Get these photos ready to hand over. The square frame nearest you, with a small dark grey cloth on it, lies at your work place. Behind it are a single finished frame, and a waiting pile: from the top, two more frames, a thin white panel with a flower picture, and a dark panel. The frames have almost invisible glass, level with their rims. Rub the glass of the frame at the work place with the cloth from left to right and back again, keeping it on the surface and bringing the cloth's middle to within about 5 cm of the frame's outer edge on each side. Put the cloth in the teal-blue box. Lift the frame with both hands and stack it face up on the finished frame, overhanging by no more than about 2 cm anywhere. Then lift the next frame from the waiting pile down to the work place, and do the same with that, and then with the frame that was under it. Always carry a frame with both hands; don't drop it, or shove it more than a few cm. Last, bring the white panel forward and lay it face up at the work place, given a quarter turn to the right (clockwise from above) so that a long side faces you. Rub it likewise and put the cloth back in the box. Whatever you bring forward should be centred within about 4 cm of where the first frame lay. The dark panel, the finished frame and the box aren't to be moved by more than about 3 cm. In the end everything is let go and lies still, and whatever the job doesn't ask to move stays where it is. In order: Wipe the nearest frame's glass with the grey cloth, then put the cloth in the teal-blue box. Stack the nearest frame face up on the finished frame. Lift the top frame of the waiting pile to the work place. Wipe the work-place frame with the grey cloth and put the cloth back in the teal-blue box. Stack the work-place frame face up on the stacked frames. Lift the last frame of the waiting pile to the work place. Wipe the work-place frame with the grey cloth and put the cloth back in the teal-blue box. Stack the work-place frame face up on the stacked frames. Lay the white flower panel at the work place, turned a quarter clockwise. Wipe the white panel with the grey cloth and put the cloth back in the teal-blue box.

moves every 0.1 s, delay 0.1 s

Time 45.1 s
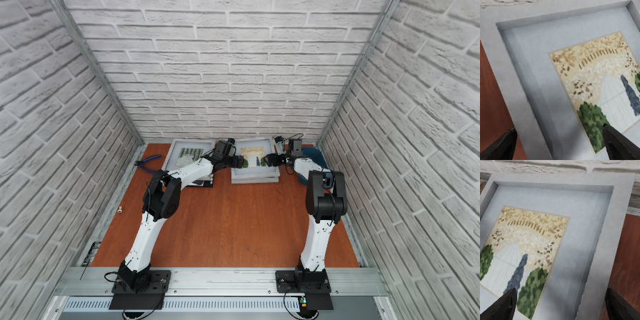C551 R543681406455562564588521542087 L497686404542567561590478462083

R464505488499487509500 L528483502509509492500
R464506487498487509500 L527484502509509492500
R464506487498487509500 L527484502509509492500
R464506487498487509500 L527484502509509492500
R464512485498487509500 L527488500509510492500
R464519482498488509500 L527493499509510492500
R464527481498488509500 L527498498509511492500
R464533479497489509500 L527502497509511492500
R465533482497489509500 L527504497509511492500
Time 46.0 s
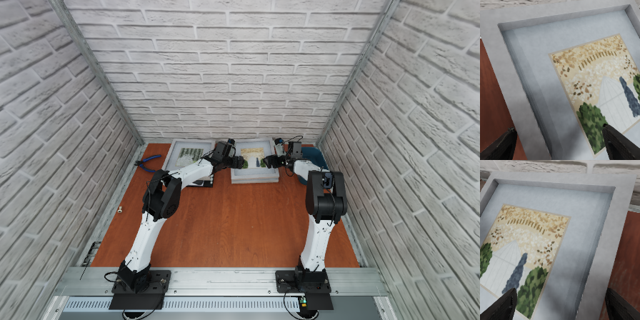C551 R543685405455562564588520542087 L497688404543566562590478462083

R465531484497489509500 L528505498508511493500
R465528484496489509500 L527507496506511493500
R466526483495490509500 L526508495505510494500
R466527479493490509500 L525507493504510494500
R466530476490490509500 L524510491502510495500
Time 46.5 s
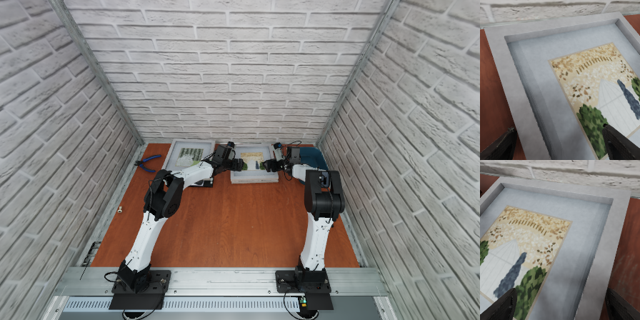C551 R542691404454561565588520543087 L497692404543566562589478461083

R479528480490494507500 L513513492501507498500
R490526484491497505500 L501516494500505500500
R502524488492500503500 L490520496498502502500
R513523491492503501500 L479523497496499504500
R513510492493503501500 L479509496496499504500
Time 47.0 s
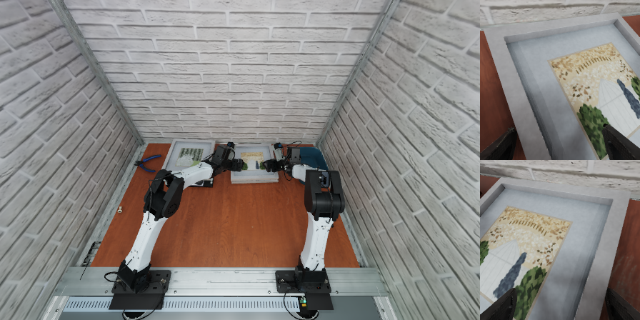C551 R543691405454560565588520543087 L497693404544565562589477460083

R511497493493502500500 L480495496497498504500
R499487493494502500500 L479473498498498504500
R486478493495502501500 L477456499498499504500
R474479492496503501500 L467455502499499503500
R463483492495504501500 L458460505500498503500
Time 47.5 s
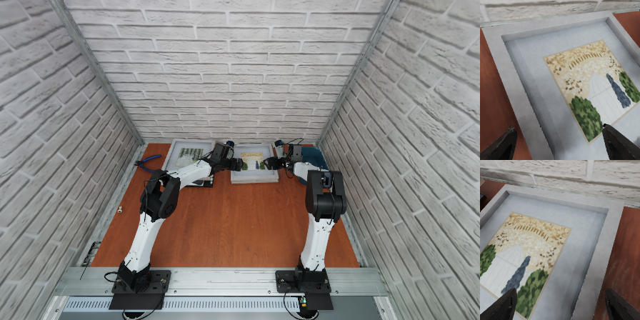C551 R542685405453560565587520544087 L496687401547567558587476458083

R460489492494505501500 L450473504499498504500
R476498493493506501500 L457491502498498505500
R481499494494508500500 L456504498496499506500
R479497495494508500500 L454511495495499506500
R473493496495508500500 L448510494495500506500
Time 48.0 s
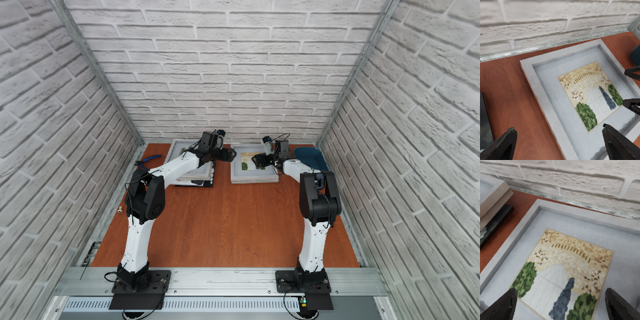C551 R526679404451559564586521547087 L486673404549564560586475456083

R474493496496507500500 L452505497497499505500
R473494495496507501500 L451501499498499504500
R475497496496508501500 L452501498499500504500
R471496497496509501500 L449504496498500504500
R477498497496508500500 L454507496497500504500
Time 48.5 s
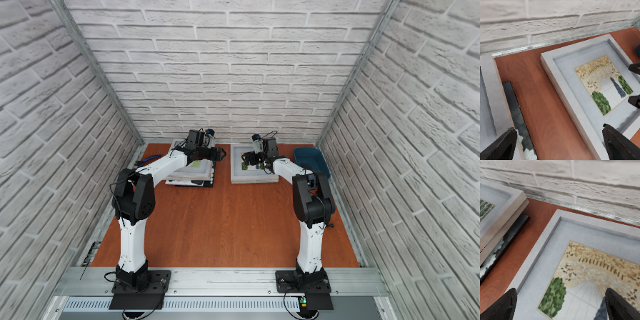C551 R511674404451558565586521547087 L472671404550565558586474455083

R475504497495508500500 L453509496497500504500
R475511497494508500500 L452510495497500504500
R471516498493509499500 L447512494496500505500
R478522498492508499500 L455511494497500505500
R477530497491508498500 L454510494497500504500
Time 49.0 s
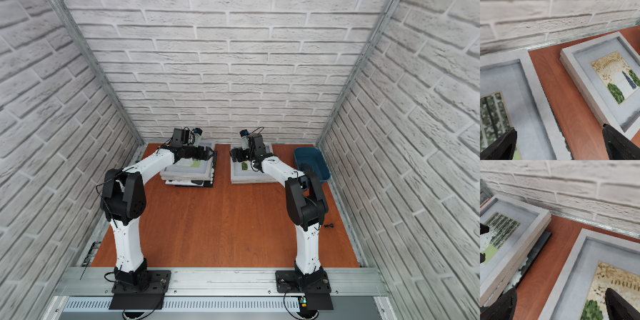C551 R495666404449553567585521548087 L457671405550565557585474455083

R477535497490509498500 L454510492496501504500
R471534498490509498500 L449510492496501504500
R477532498491508498500 L455510492496500504500
R476530497491507498500 L455508492496500504500
R477530499491508497500 L455507492497501503500
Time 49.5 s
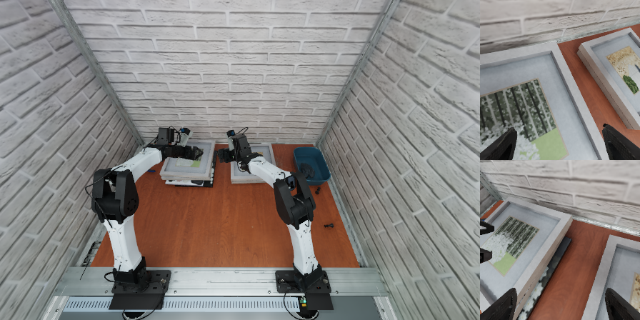C551 R480666403448553567585523547087 L442672406550566556585474454083

R471530500492509497500 L451506492497501503500
R478532498492508497500 L457504494497500503500
R478535496491508496500 L456504495497500503500
R479536498491508496500 L456505495497501503500
R475533500492509496500 L451509495497502503500
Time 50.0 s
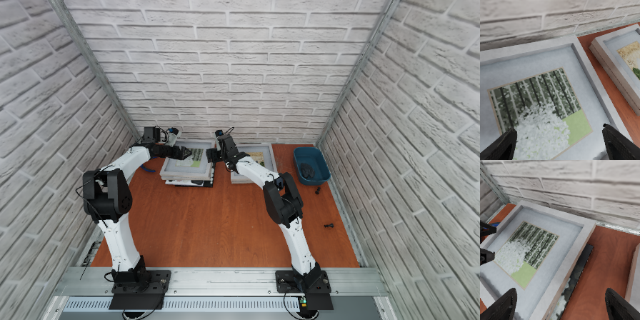C551 R466665403448553567585525546087 L428671406550566556585475453083

R484534498492508496500 L459514494495501503500
R490536497491508496500 L461521493494501502500
R498536499491508495500 L467529492492501502500
R501535502492508495500 L468532492491501501500
R501535501493507495500 L468530492491500501500
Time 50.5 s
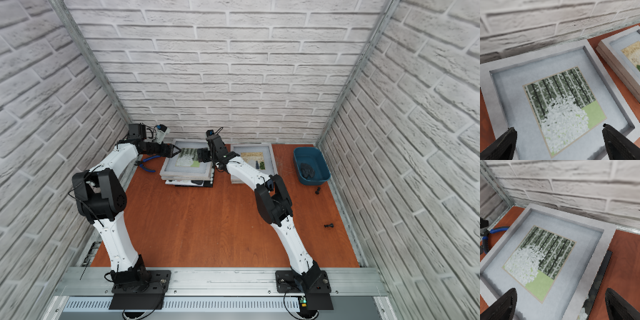C551 R456665403448552568585526545087 L416667406551565557584477451083

R500535498493507495500 L469527493492500501500
R501535498493506495500 L477524492492500501500
R504535499493506496500 L481525493492500501500
R507534500493506496500 L483527492492500501500
R508534501493506496500 L481528493492499500500
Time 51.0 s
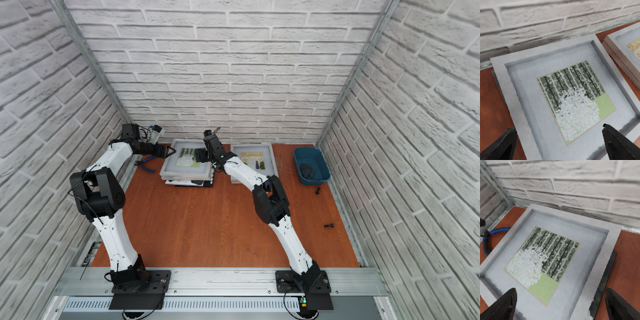C551 R454665402449553568586526545087 L409668407551566556584477450083

R508534501493506495500 L479529492492499500500
R508534501493506495500 L479528493492499500500
R507531500494505496500 L480527493493499501500
R506521499496504497500 L484526493493499501500
R503509499498503499500 L487525493493499500500
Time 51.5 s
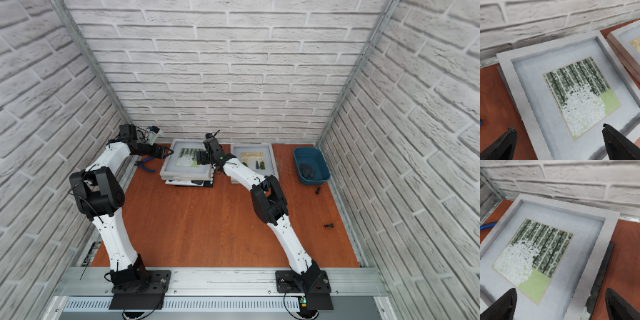C551 R455672403453558567588525540087 L406669407551566555583477450083

R502503499 L489525493493498500500
R501503498 L489524493493498500500
R500503498 L489525493492498500500
R499501498 L488525493492498500500
R498497499 L490523494493498500500
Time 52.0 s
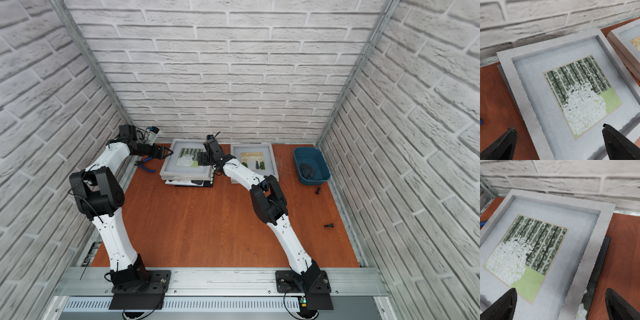C551 R456675403456559567589525537087 L405671406551567554583476450083

R498497500 L493515495495499500500
R499497500 L497506497
R499497500 L499501499
R500497501
R500497501
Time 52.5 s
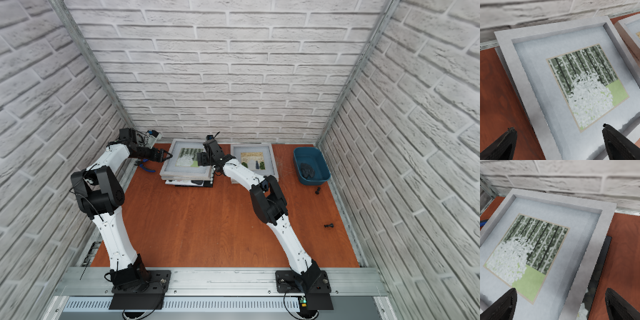C551 R456675402455559567589525537087 L403676405552569551583473452083

R500497501
R499497500
R499497501
R500497501
R500497501
R499497501
R499497501
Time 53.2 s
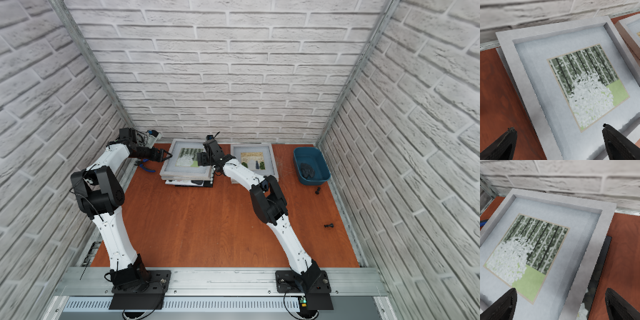C551 R456675402455559567589525537087 L403676405551569551584474452083

R500497501
R500497500
R500497501
R499497500
R500497501
R500497500
R499503505 L501506503
R498509509501500500500 L502513506501500501500
R497519512502501499500 L503522507
R498534512 L504528508
R501544508499501497500 L503530505
R503544506499501497500 L504530502
R504530504 L504521500
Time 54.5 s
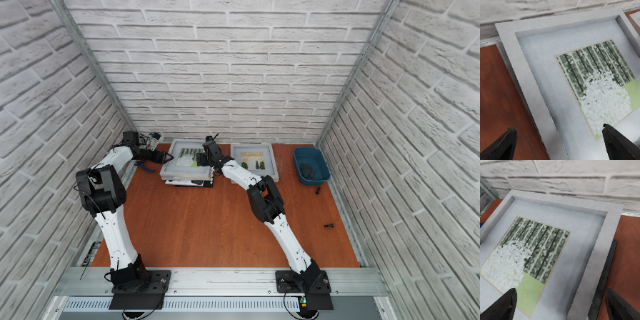C551 R454679405454557568589526538087 L402683407550569552584475452083

R504521504 L503512500
R505518503 L503505500
R505519503499501497500 L504505499
R506520502499501497500 L504505498
R506521501498501496500 L504506498
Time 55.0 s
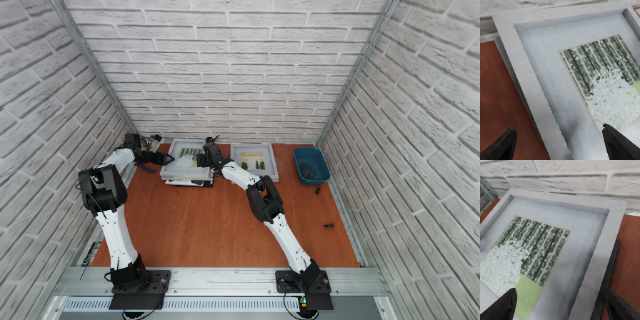C551 R453680406454556569589526538087 L402686408550569552584476452083

R503520499498501496500 L506504497
R500516497498501497500 L506502497
R495509495 L509500497
R491503492 L512497497
R487500490 L514497495
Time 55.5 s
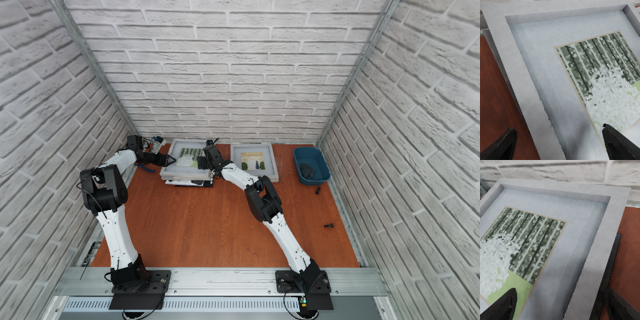C551 R454685406456558569590524537087 L404688407551569552584474452083

R484499488 L515496494
R485498490 L512496494
R490496493 L509496494
R489496493 L510495494
R489493493 L511492495
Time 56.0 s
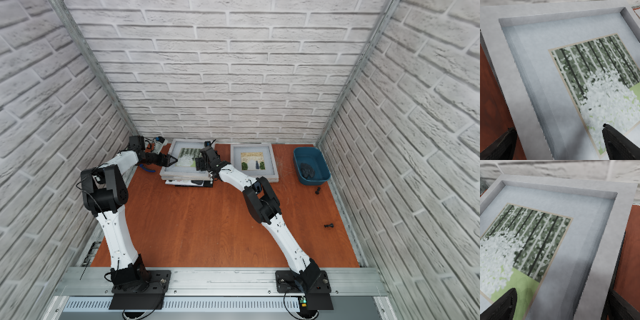C551 R452686404458558569590522536087 L406688407550568553584475453083

R489491494 L512490495
R488488494 L514487496
R488486495 L515485497499503501500
R488486495 L515485496499503500500
R488486494500498503500 L515485496499504500500
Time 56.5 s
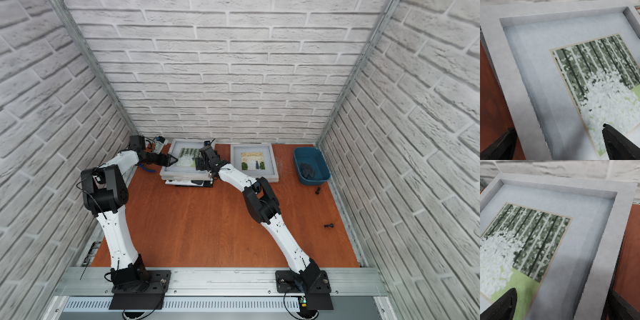C551 R452686404459560569591522536087 L406688407548570553585476454083

R488487494501498503500 L514485496500504499500
R488488494501498503500 L514485496500504499500
R488488494501498503500 L514485496500504499500
R488488494501498503500 L514485496500504499500
R489488494501498503500 L513486497501504498500
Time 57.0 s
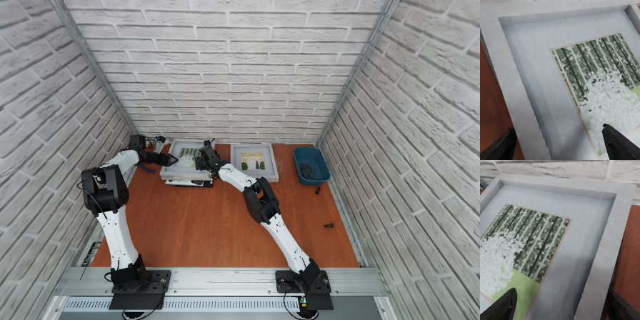C551 R452685404459560569591521535087 L406688407547571552586476455083

R489488495501498503500 L512486497501504498500
R489488495501497503500 L511487498502503498500
R488489495501497503500 L510487499502503498500
R488489496501496503500 L509487502504503498500
R487489496502496504500 L508488503504503498500
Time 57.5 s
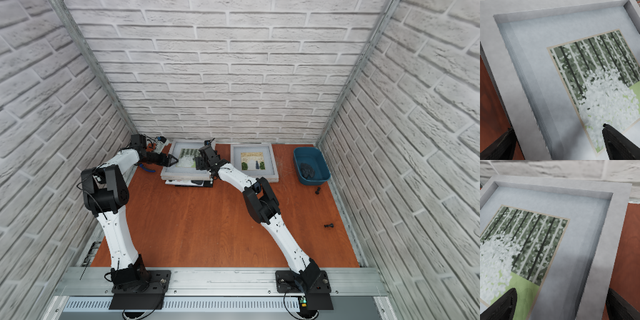C551 R453685404461561569592521533087 L407688405547573550586475455083

R487489497502496504500 L508488504505503498500
R487489497503496504500 L508488505505503498500
R487489497503496504500 L508488505505503498500
R483475494505491507500 L512482503507505496500
R479460491508487510500 L516476501509507494500
R477455490508485511500 L517473500510507493500
R478444489508485511500 L518467499509507493500
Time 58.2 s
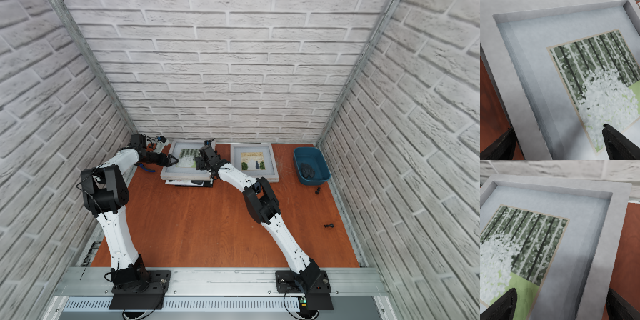C551 R453685404461561569592521534087 L407687405547573550586475455083

R479434489507486511500 L518462500509507493500
R483429483508487511500 L522461494508506493500
R483432484508488511500 L522466494507507493500
R486431479509489511500 L525467489506506493500
R491432474510490511500 L530471483506505493500
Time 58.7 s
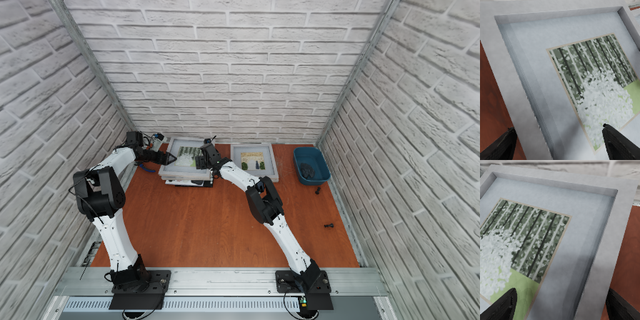C551 R453680401457561567590523537087 L407679403547571552586477454083

R497435467510491511500 L534474475506504493500
R500437463511492512500 L535476472507504494500
R500437463512492513500 L533474475509503496500
R500440462512493514500 L532477476510502497500
R502444462512494514500 L531481475509502496500
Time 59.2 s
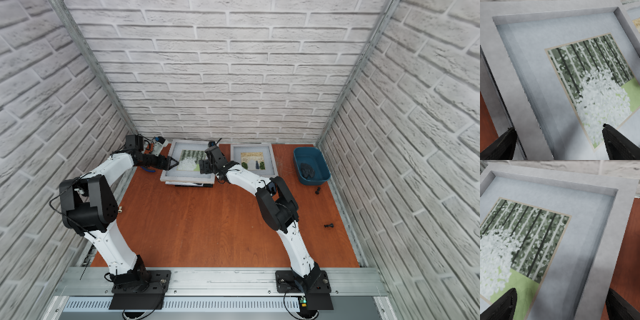C551 R461674389456562565590523538087 L415673389548571551585475454083

R495448472511494514500 L525485485509502496500
R496451473511495513500 L525488485508502496500
R499454473512496513500 L526489483509502496500
R500456473511496512500 L526490483508502496500
R502456472511496512500 L527488481508502495500
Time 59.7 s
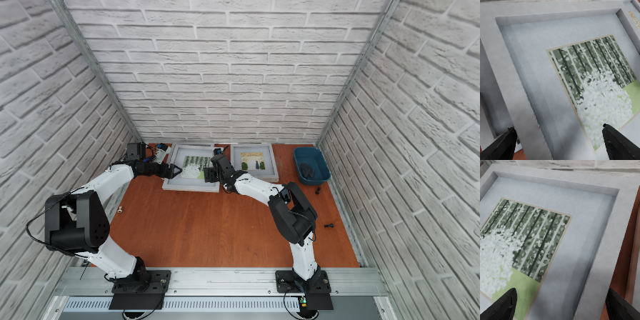C551 R468673376455562564589524538087 L422672376547571552586476455083

R503455473512497512500 L527486482509502495500
R502457475511497512500 L525488483508502495500
R504459473510497512500 L526488482508502495500
R505460472510497512500 L526487481508501495500
R504463475510497512500 L525489484508501494500
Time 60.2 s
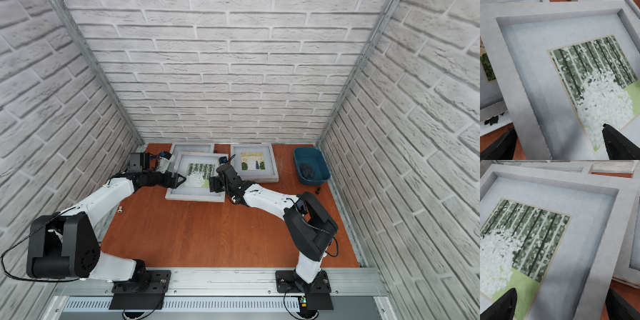C551 R475672363456562564589524538087 L430671364546571553587476456083

R505464474510497511500 L525487483508500494500
R506465474510497511500 L526486484509500494500
R505466476509497511500 L524486487509500494500
R506467475509497512500 L525485487510500493500
R507470473508498511500 L526484487510499493500
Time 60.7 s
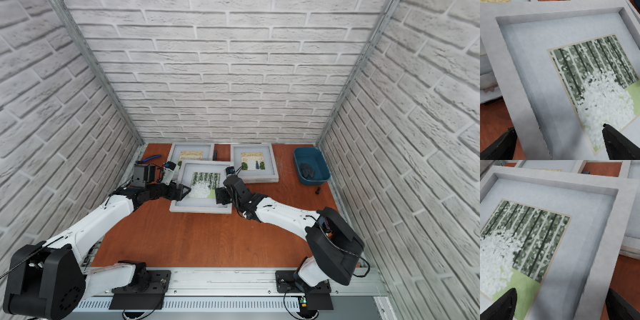C551 R483671350456562564589524538087 L437671351546571553587476457083

R506473476508498511500 L524485490510499493500
R507476475507498511500 L526484490511499492500
R508479473507498511500 L528484490512498491500
R505481478507498511500 L525484495512499491500
R504484478507498512500 L528484497513498489500
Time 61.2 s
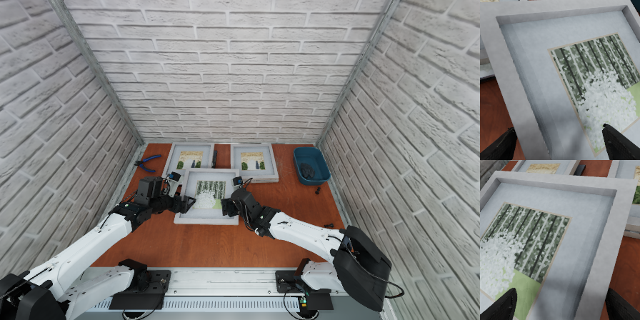C551 R490671337455561565589525538087 L444672338545571554587476458083

R503486479508498514500 L531483499515498487500
R502494478509498515500 L536489498517499485500
R499496481509497517500 L537490501518500483500
R492500490509497516500 L533493511517499484500
R487497498509497516500 L530489519517499484500
